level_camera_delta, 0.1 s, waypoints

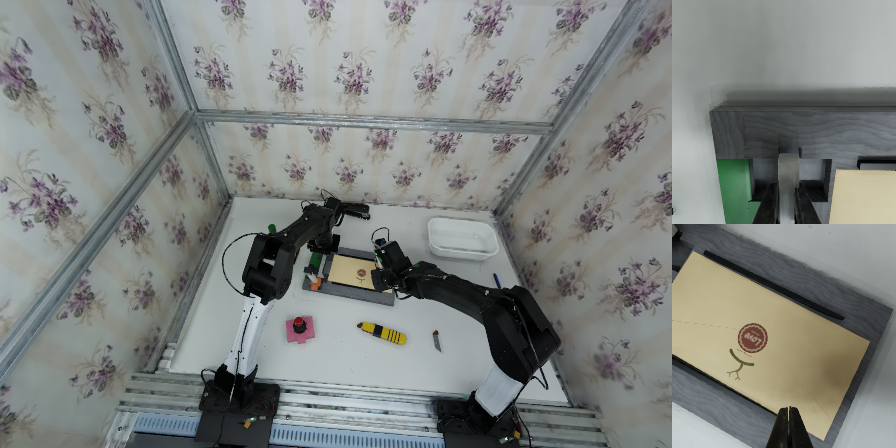R 153 809 473, -15 84 53, 96 0 27, 0. L -28 851 594, 3 99 17, 98 0 -18, 12. Camera 889, 1 76 65, 100 -1 0

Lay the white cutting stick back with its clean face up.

R500500500499500499500 L501506499499500500496
